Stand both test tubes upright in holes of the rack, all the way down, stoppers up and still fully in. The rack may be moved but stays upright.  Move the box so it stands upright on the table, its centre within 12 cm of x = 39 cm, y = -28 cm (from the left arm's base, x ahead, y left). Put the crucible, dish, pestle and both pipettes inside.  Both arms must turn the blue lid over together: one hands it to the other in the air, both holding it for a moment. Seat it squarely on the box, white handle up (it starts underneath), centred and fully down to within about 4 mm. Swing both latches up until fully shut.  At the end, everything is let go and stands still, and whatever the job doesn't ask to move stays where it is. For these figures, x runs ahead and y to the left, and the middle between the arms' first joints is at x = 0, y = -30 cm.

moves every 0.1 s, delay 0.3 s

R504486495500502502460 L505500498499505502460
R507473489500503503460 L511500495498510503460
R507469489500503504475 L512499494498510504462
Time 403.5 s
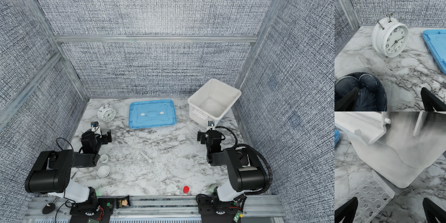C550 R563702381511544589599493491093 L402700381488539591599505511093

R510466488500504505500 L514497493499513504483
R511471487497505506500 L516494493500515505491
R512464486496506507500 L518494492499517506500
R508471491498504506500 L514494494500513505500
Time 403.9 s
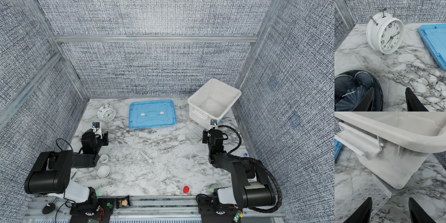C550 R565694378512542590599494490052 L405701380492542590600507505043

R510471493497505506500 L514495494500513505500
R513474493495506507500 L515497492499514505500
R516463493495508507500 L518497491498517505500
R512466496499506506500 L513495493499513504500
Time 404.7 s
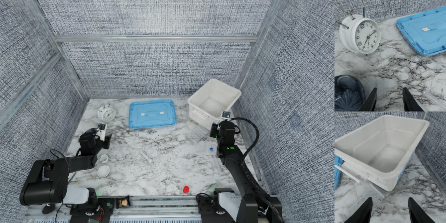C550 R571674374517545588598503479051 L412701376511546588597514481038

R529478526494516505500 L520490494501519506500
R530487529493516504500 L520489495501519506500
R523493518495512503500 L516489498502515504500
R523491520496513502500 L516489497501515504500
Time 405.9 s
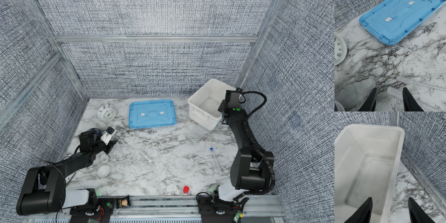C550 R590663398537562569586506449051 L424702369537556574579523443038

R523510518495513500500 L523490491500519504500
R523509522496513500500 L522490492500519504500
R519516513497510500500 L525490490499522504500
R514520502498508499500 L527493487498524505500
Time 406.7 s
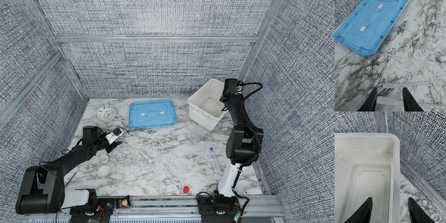C550 R599670413546568557577503436051 L434700365552563558554529421038

R508499501501504498500 L530499477494528506500
R508499501501504498500 L529499477493528506500
R508499501501503498500 L528499476493528506500
R507500501501503499500 L528499476493528506500
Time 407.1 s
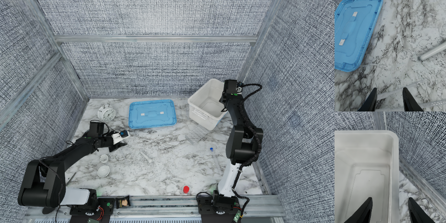C550 R599670413546568557576503435051 L443699362559569542530529409038

R507500501501503499500 L527499474492527506500
R507500501501503499500 L526498474492527506500
R507499501501503499500 L525498474492526506500
R507499501501503499500 L523499474492526507500
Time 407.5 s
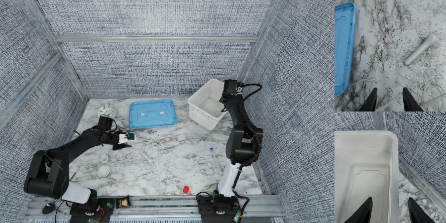C550 R599670413546568557576503435051 L450699359561575526506528404038

R507499501501503499500 L522500473491526508500
R506499501501503499500 L520500474491526509500
R506499501501503498500 L519500473491526509500
R505498501 L518500473491525509500
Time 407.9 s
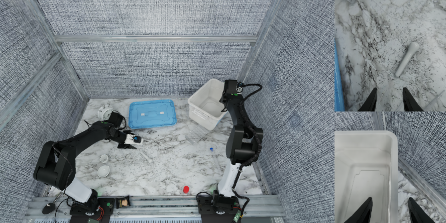C550 R599671413546568557576503435051 L460699354559580504476523406038

R504497501 L517500472491525510500
R503497502 L516500472491525510500
R502497502 L510510475491520509500
R502498502 L503517477491515507500
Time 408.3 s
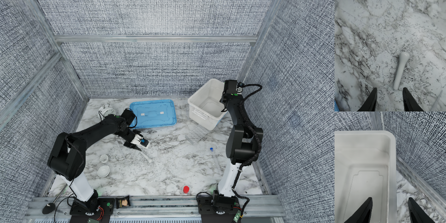C550 R600671413548568556575502434051 L469699351552585487451517415038

R502498502 L497521480492510506500
R501498502 L497518484493507505500
R501498502 L498514485494505504500
R501498502 L498513486494504503500
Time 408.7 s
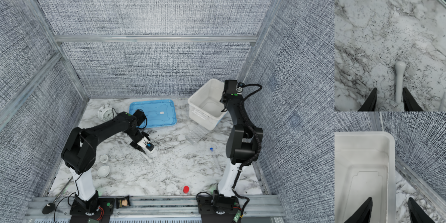C550 R601671413548568555574502433051 L474702347542587476434511426038

R501498502 L497512487495503502500
R501498502 L495513487494502502500
R501498501 L495513487494502502500
R501497501 L496513488494501502500
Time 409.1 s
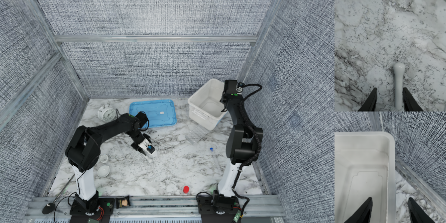C550 R601671413548568555574502433051 L475706347539588474431510428038

R500497501 L496512488494501502500
R500498501 L496509488494501502500
R500498501 L496506488494501502500
R500498501 L495504487494501502500
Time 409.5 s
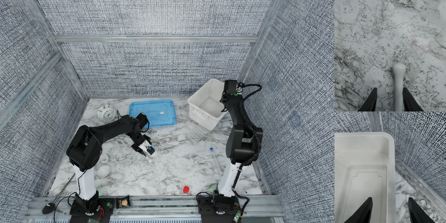C550 R601671413549567555574502433051 L475709347539588474430510429038

R500498501 L495504486493501503500
R500498501 L495504486493501503500
R500498501 L495503486493501503500
R500498501 L495503486493501503500
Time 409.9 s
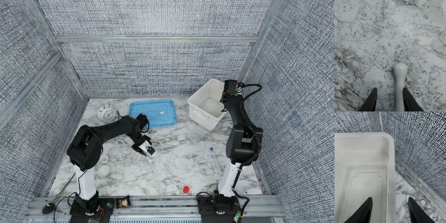C550 R601671413549567555574502433051 L475710347540588474430510429038

R500498501 L495503486493501502500
R500498500 L495503486493501502500
R500497500 L495503486493501502500
R500498500 L495503486493501502500
R500498500 L495503486493501502500
R500498500 L495502487494501502500
R500498500 L497501489495501502500
R500498500 L499499492496500501500
R500498500 L500499495
R500498500 L500499496
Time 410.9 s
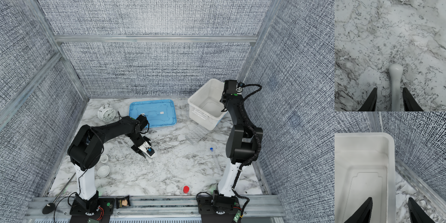C550 R601671413549567556574502433051 L474711345538588471430507429038

R500498500 L501499496
R500498500 L501499497
L501498497
L501498497
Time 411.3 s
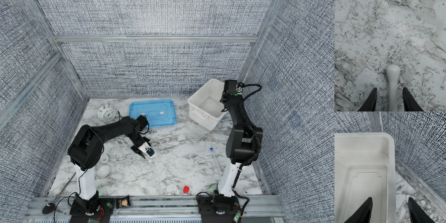C550 R601671413549567556574502433051 L473711344537588470430505429038

L501498497
L501498497
L501498497
L501498497
L502498498
L502498498
L502503495498501499500
L502507494497501499500
L502509493497501499500
L503509495497501499500
L504508497
L505507498
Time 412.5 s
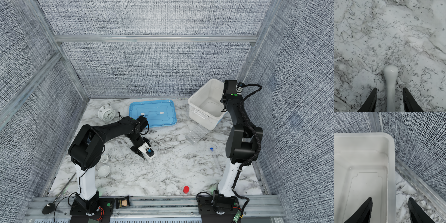C550 R601671413549567556574502433051 L473712343536588468429503429038

L505507498
L504507499
L504507499
L504505500
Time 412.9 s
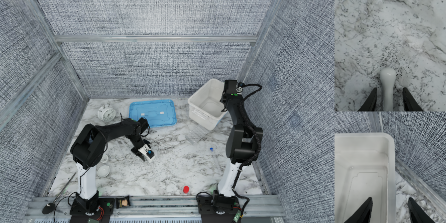C550 R601671413549567556574502433051 L472715342535588467429501430038

L504502500
L504500500
L504499499
L504499499
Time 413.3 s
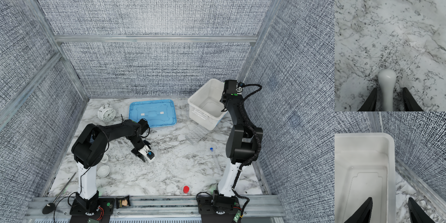C550 R601671413549567556574502433051 L473718342535588467429501430038

L504499499
L504499499
L503499499
L503499499
L503499499
L503499499
L504499499
L503499499
L502500499
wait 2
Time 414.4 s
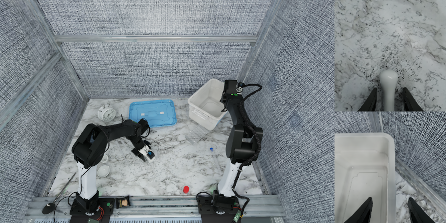C550 R601671413549567556574502433051 L473718342536587467429502430038

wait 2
R500507500 L501500499500500499462
R500514500500501501500 L501500499500500499462
R500515499 L501500500500500499482
R500523497 L501500500500500500483
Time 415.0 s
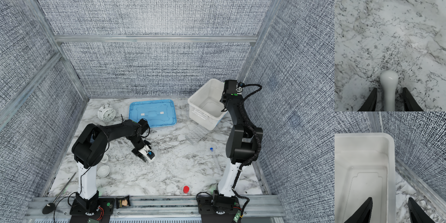C550 R601671413549567556574502433051 L473718342536587466429503430028

R500526496 L501500500500500500483
R500527496 L500500500
R500524497498501501500
R500521497
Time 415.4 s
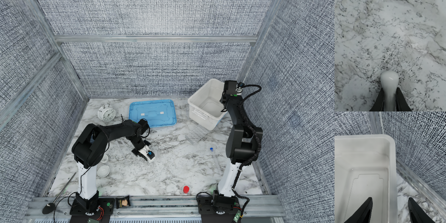C550 R601672414549566557574503432051 L473718342537587466429503430018

R500521497
R500523497
R500524496497501501500
R499523496497501501500
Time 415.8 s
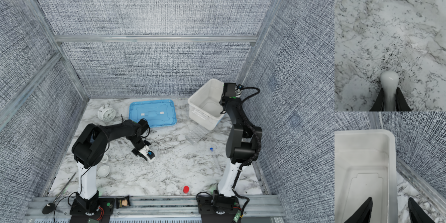C550 R601675414549566557573504432051 L473718342537587466429503430018

R500522496497501501500
R500520496497501501500
R499519496496501500500
R499519495496501501500
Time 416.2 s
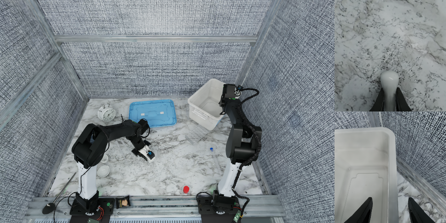C550 R601677414549565558573504432051 L473718342537587466429503430018

R499519495496501501500
R499519495496501501500
R499519495496500501500
R499519495495500501500
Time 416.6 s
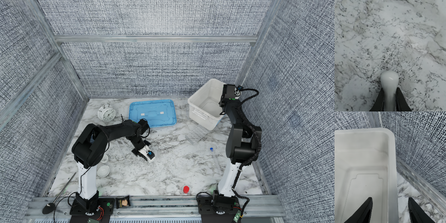C550 R601677414550565558573505432051 L473718342537587466429503430018

R499519495495500501500
R499519495495500501500
R499519495495500501500
R499519495495500501500
R499519495495500501500
R499519495495500501460 L500487500
R499516496496500501460 L500474500
R499512498497500500467 L494461497500498500490
R499510499498500500486 L490449497502496500490
R499510499498500500487 L488450497503496500490
R499510499498500500487 L479454494503493501490
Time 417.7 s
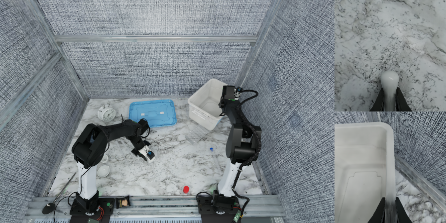C550 R601679413550566557573504432014 L473717341536587465429501430018

R499510499 L469462493503489503490
R499510499 L463469491502488504490
R499499502501500501490 L458472488502487505490
R499488504505501503490 L457475487503487506490
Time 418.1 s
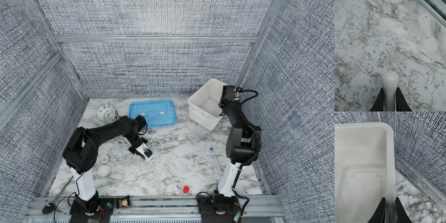C550 R601679413550566557573504432014 L470705339537587467430503428018

R500481506507501503490 L458478487503487507490
R499467510512501505490 L457478487503486507490
R499453514517501506490 L456478487504486507490
R500443516520501506490 L457480486503487507490
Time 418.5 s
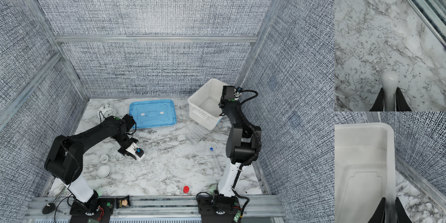C550 R601679414550565557573504432014 L459698336539588473440503420018

R501429517521501505490 L457480485503487508490
R501430517521500504490 L469486489501491506490
R501416519524500504490 L467486488501491507490
R500422519524500503490 L476491490501494506490
